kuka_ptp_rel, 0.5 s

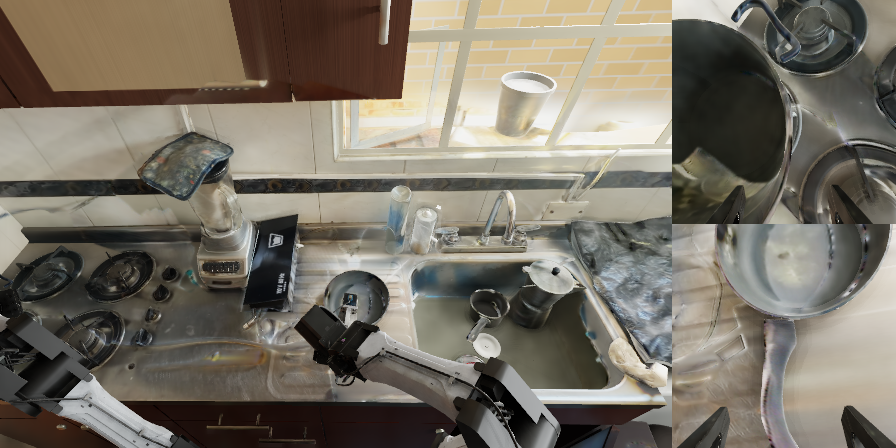R joints 51 81 51 -39 23 55, 241 -48 279, 50 1 -86, -13 -99 -9, 75. L joints 63 126 117 -42 9 29, 283 745 351, 41 49 -77, 56 -80 -21, 56. Camera -116 -62 1043, 70 4 -71, 2 -100 -3

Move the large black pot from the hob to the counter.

R: PTP_REL {A1 -3.88, A2 8.79, A3 -3.35, A4 13.60, A5 -1.88, A6 -4.41}
R: GRIP(75.2)
L: PTP_REL {A1 -0.46, A2 6.04, A3 0.29, A4 6.34, A5 -0.30, A6 -0.08}
L: GRIP(54.8)
